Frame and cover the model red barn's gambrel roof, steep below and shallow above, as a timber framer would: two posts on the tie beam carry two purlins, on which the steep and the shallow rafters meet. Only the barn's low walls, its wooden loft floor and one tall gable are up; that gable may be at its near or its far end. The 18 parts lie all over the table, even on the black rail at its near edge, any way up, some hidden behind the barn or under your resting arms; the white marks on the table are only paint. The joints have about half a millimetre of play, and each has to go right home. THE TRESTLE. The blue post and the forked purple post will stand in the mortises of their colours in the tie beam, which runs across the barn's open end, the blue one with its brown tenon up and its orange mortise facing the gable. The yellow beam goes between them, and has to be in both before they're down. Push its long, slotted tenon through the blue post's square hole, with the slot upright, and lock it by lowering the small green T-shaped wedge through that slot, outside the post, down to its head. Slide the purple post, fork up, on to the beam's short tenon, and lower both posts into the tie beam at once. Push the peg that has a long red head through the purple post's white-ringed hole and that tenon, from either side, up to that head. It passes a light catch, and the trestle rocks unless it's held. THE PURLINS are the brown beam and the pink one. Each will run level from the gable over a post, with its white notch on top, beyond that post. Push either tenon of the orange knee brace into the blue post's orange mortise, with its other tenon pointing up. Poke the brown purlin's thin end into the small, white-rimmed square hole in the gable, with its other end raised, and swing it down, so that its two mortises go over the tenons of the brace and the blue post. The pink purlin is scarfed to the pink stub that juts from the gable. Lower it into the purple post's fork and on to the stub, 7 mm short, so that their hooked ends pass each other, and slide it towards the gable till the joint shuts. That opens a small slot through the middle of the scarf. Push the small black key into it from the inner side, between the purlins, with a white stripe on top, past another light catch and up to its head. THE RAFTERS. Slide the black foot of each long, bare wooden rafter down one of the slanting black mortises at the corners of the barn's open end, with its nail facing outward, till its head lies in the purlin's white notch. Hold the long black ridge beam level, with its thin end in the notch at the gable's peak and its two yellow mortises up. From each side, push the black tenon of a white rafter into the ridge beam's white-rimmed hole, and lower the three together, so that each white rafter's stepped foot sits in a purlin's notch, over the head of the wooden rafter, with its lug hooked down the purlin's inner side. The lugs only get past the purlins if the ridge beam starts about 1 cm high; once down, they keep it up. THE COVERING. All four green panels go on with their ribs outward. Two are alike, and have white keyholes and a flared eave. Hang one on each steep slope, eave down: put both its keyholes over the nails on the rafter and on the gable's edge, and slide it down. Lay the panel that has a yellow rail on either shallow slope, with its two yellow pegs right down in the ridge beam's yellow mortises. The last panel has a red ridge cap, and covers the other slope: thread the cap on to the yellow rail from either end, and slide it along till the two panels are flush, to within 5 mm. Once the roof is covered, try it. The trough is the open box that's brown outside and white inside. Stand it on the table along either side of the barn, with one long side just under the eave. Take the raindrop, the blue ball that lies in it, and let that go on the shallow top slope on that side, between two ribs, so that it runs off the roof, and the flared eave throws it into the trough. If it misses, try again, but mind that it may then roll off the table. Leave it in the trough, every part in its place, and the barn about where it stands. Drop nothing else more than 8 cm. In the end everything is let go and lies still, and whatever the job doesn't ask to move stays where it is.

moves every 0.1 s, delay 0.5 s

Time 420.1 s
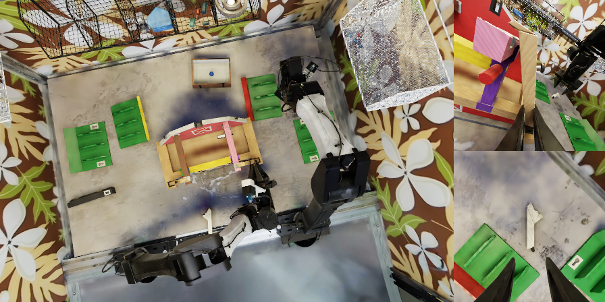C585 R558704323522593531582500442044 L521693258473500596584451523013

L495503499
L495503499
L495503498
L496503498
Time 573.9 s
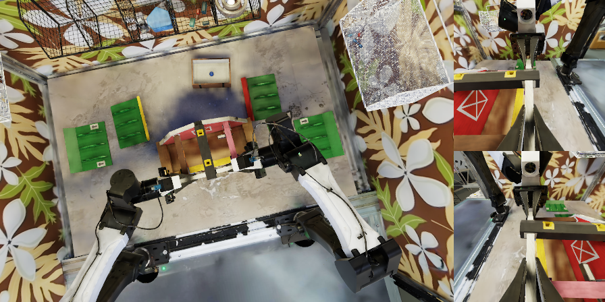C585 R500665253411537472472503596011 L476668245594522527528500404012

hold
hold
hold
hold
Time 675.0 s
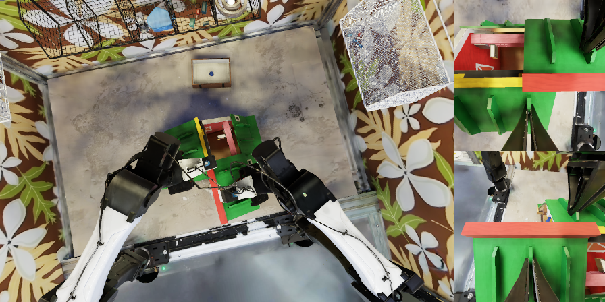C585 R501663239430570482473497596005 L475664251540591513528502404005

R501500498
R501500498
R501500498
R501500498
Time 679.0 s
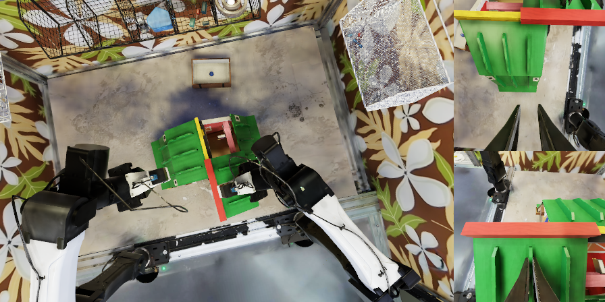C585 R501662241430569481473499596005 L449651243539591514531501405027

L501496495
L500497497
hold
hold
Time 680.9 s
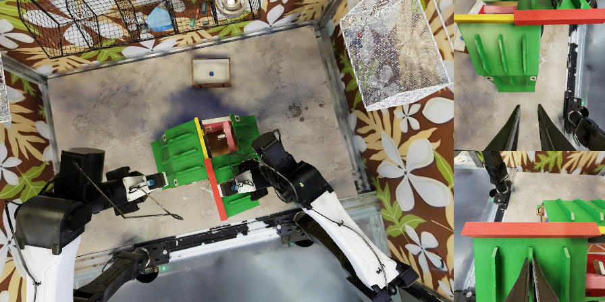C585 R501662241430568478471500596005 L449650241541590513528501404027

R499499500501502499497
R499498500501503498497
R499498501501503498497
R499498502501502498497
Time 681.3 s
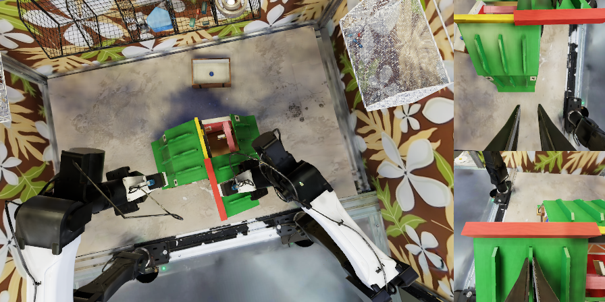C585 R501662241430568478471500596005 L449650241541590513528501404027

R499498504
R499498505
R498498507
R498498509
R497498512
R496498514
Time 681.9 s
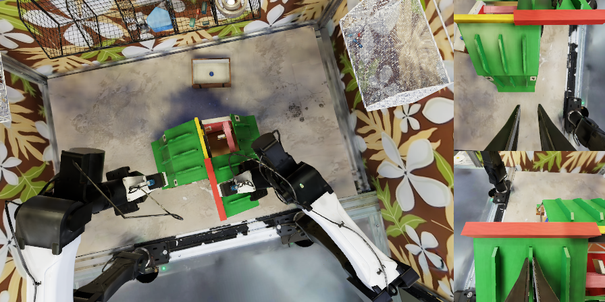C585 R501662241430569480472500596005 L449650241541590513528501404027

R497498512
R497498512
R497498511
R497498510
R497498511
R497498511
R497498512
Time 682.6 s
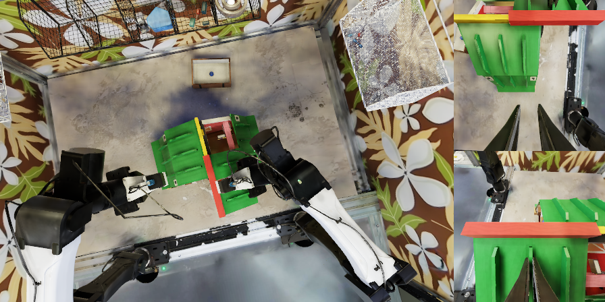C585 R500662243431569480472500596005 L449650241541590513528501404027

R497498511
R497498512
R497498511
R497498512
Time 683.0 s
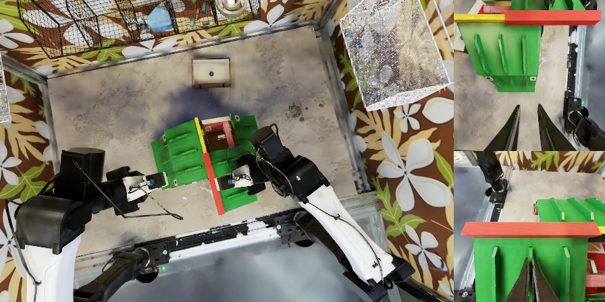C585 R500662245431570480472499596004 L449650241541590513528501404027

R497498511
R497498511
R497498511
R497498512
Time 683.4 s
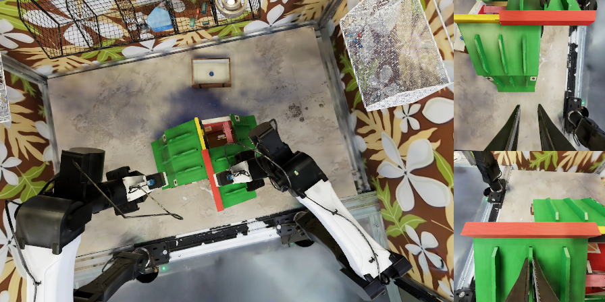C585 R499662248431570481472499596005 L449650241541590513528501404027

R497498512
R497498512
R497498511
R497498510
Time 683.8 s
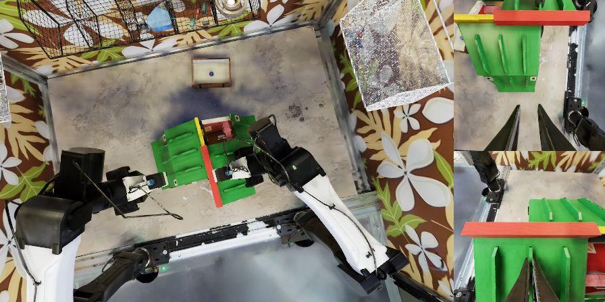C585 R498662250431570481472499596005 L449650241541590513528501404027

R497498511
R497498512
R497498512
R497498511
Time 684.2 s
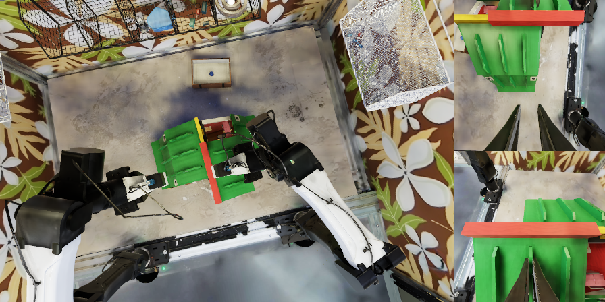C585 R497662253431570481472499596005 L449650241541590513528501404027

R497498511
R497498511
R497498512
R497498512
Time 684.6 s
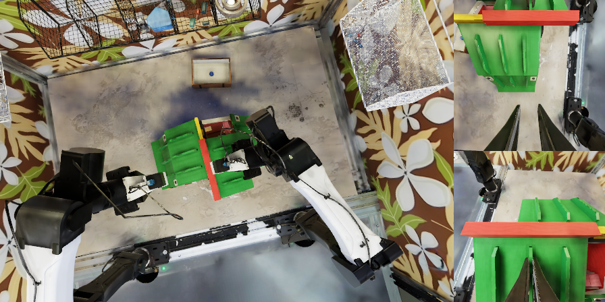C585 R497662255431570481472499596005 L449650241541590513528501404027

R497498511
R497499511
R497498511
R497498511
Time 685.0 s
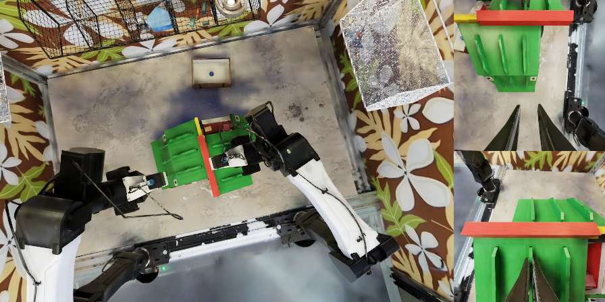C585 R496662257431570481472499596005 L449650241541590513528501404027

R497498511
R497498511
R497499511
R497498511
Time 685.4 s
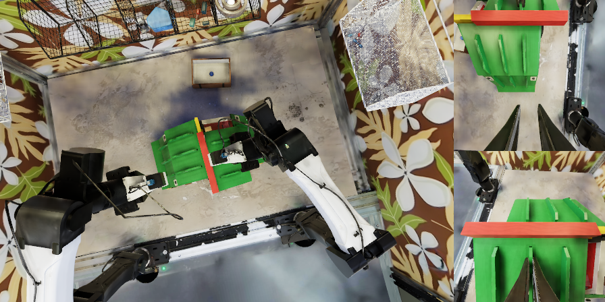C585 R495662260431570481472499596005 L449650241541590513528501404027

R497498512
R497498511
R497499511
R497499511
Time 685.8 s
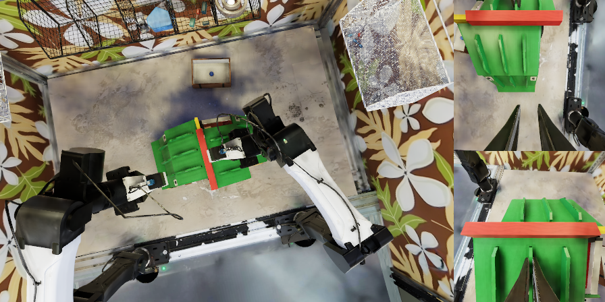C585 R495662262431570481473500596005 L449650241541590513528501404027

R497499509
R497499510
R497499510
R497499511
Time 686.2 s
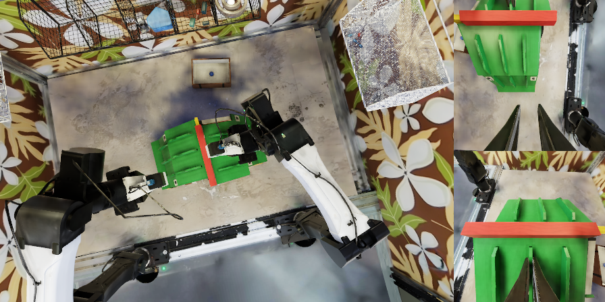C585 R494662265431570481473500596005 L449650241541590513528501404027

R497499511499500501497
R497499510
R497499510
R497499509
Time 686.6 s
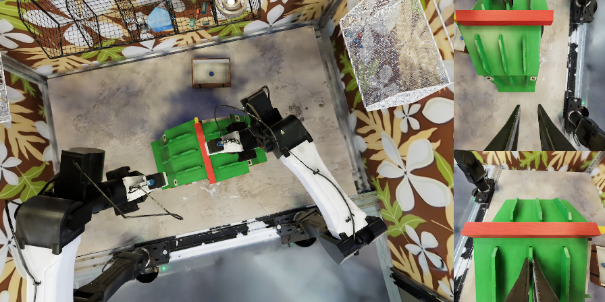C585 R493662266431570481473500596005 L449650241541590513528501404027

R498499508
R498499506
R498499505
R498499504
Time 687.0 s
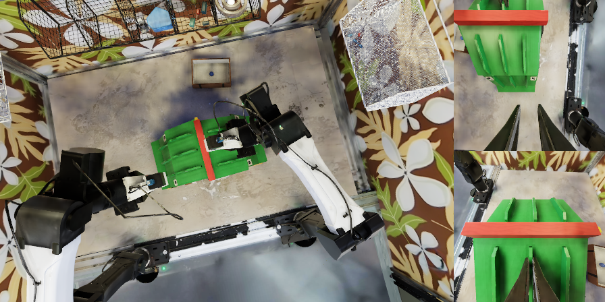C585 R493662268431570481473500596005 L449650241541590513528501404027

R499499504
R499499503
hold
hold
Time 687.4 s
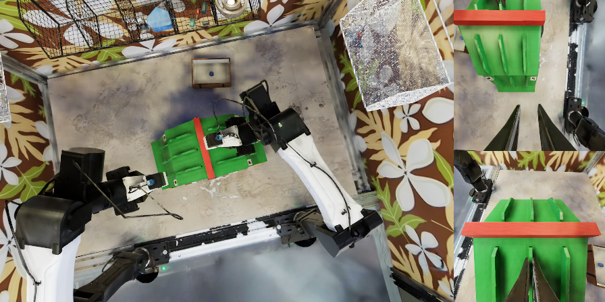C585 R493662269431570481473500596005 L449650241541590513528501404027

hold
hold
hold
R500500499500500502497
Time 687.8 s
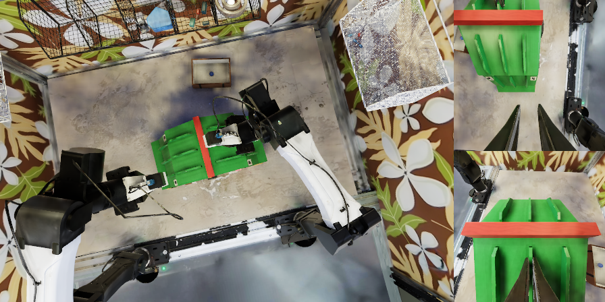C585 R492662270431570481473500596005 L449650241541590513528501404027

R500501499500500503497
R500501499500500503497
hold
R500500499501500502514
R500500498501500501513
R500500498501500501510
R500499498
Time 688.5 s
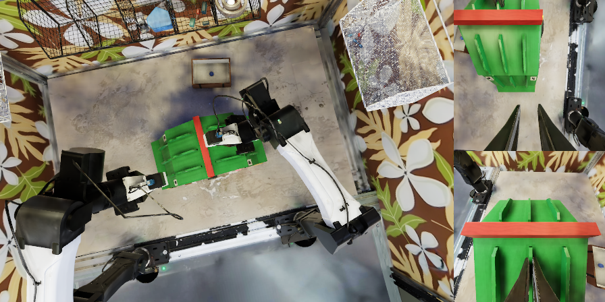C585 R492662271430569480473501596005 L449650241541590513528501404027

hold
hold
hold
hold
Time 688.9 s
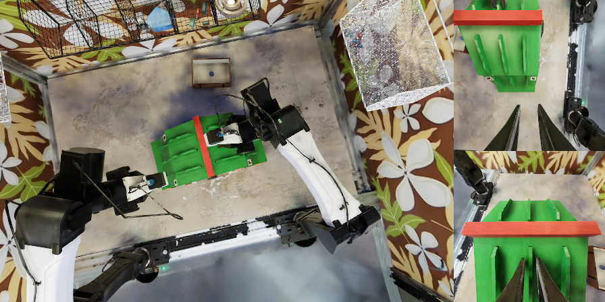C585 R492662271429568480473501596016 L449650241541590513528501404027

hold
hold
R506495501500500499519
R511490503500500499519
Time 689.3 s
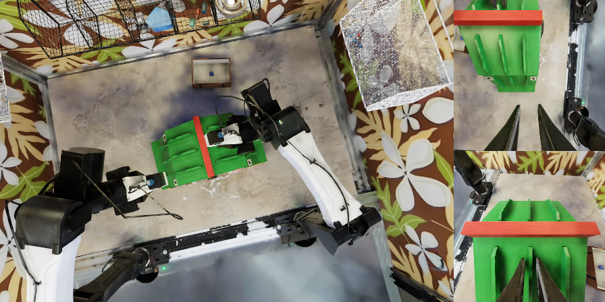C585 R492662271429567480473500596016 L449650241541590513528501404027

R516483504500500499510
R520477507
R519481516501505500500
R518489524499511499500
R517497533498517499500
R516499540498521498500
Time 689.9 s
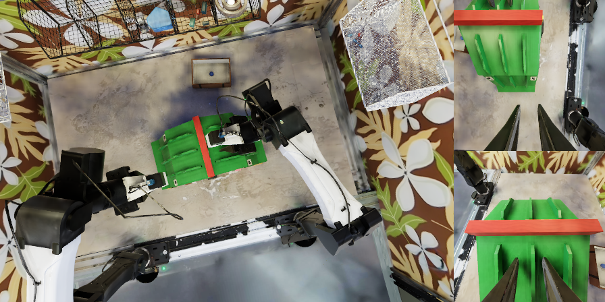C585 R494662270429568480474502596034 L449650241541590513528501404027

R514500546499524498500
R513501548500526497500
R511503549500527497500
R511505550499527497500
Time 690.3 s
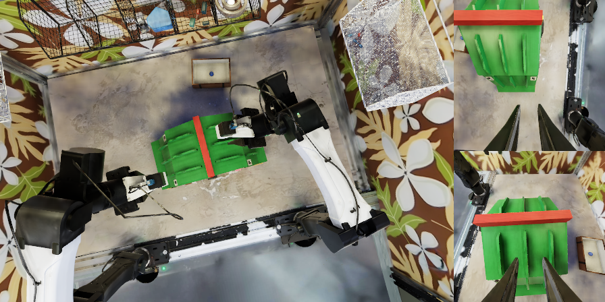C585 R500657276428568485481501598034 L449650241541590513528501404027

R511508550499528497500
R511512551499528497500
R509516551499528497500
R507521550498528497500
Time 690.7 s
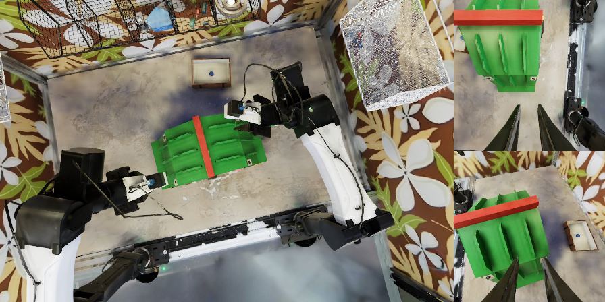C585 R505657287428569500504504600034 L449650241541590513528501404027

R506526550497529497500
R505528549498529497500
R503529548498530497500
R501529547499529497500
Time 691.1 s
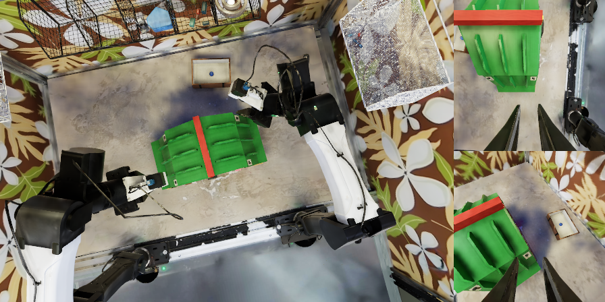C585 R508656298432571518529504596034 L449650241541590513528501404027

R497531545500529497500
R496533544500529497500
R495535542500530497500
R494535542500530497500
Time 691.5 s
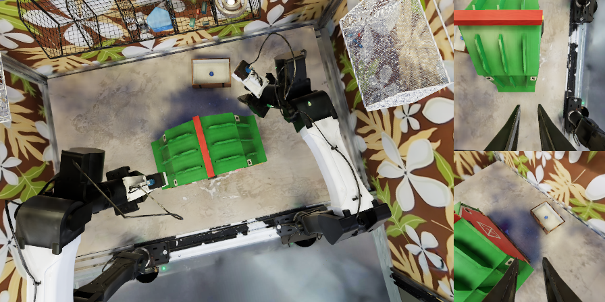C585 R510662309441574533554506584034 L449650241541590513528501404027

R493535541501530497500
R492532542503530497500
R490529543504531497500
R489527542505531498500
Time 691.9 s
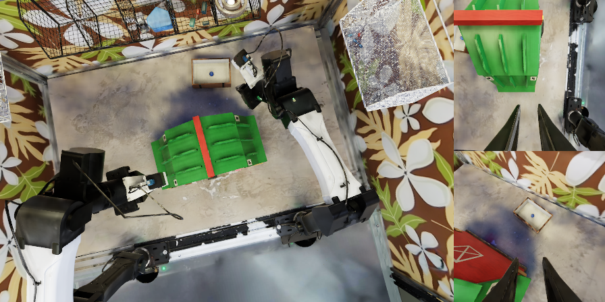C585 R509670319453577544574506567034 L449650241541590513528501404027

R493517534506523498500
R495518529505522498500
R496516527505520498500
R494517528505519498500
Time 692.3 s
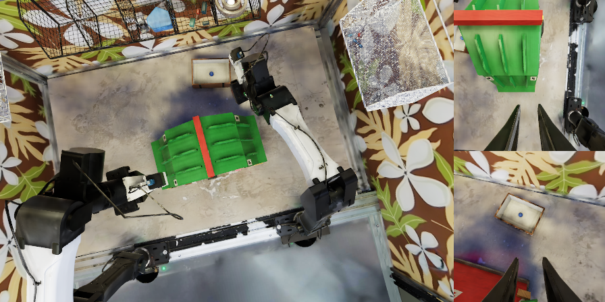C585 R506683326469581550589506545035 L449650241541590513528501404027

R495517520503515498500
R498519516502511497500
R500517514502509497500
R500515515502507497500
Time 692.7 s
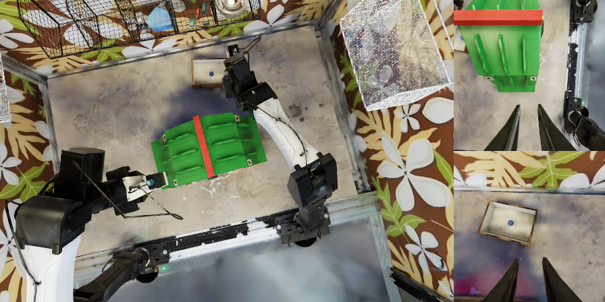C585 R503690333483581555597504525035 L449650241541590513528501404027

R498515514502506497500
R498515513502505497500
R498515512502505497500
R497515512502504497500
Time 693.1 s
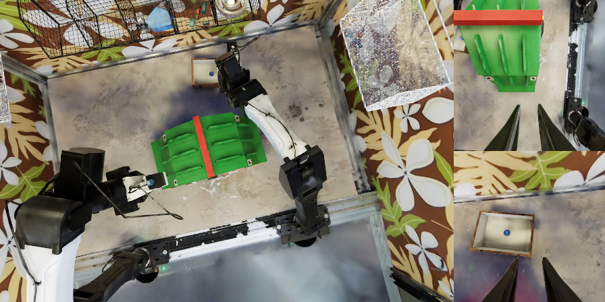C585 R502694337490581558599503513035 L449650241541590513528501404027

R497514511502504497500
R497512510502503497500
R498510508502503497500
R498508508503502497500
